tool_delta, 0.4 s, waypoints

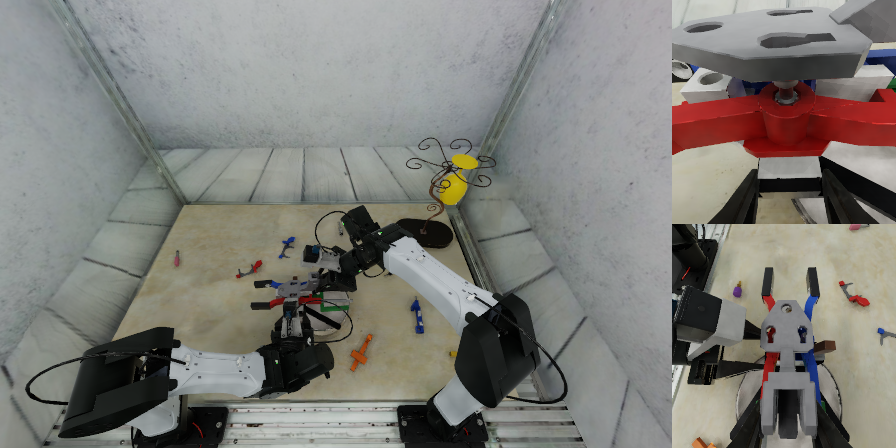R -38 596 328, -71 70 -6, -7 1 100, 34. L -109 703 290, -7 34 94, 100 1 7, 42. Camera 792, 0 75 66, 100 0 0

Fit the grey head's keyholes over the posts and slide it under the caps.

R497503500499500500466 L500500500500500500458
